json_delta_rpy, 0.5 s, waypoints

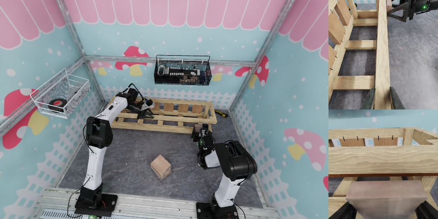R 427 -251 114, 99 -1 -11, -1 -100 0, 77. L 459 71 175, 0 -84 -54, -100 1 -1, 19. Camera -105 -41 824, 70 4 -72, 7 -100 1

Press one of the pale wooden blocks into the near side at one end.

{"right": {"position": {"x": 7.6, "y": -1.9, "z": -24.2}, "rotation": {"roll": -0.7, "pitch": 11.0, "yaw": -0.4}, "grip": 0.39}, "left": {"position": {"x": 0.1, "y": 0.0, "z": 0.0}, "grip": 0.00}}
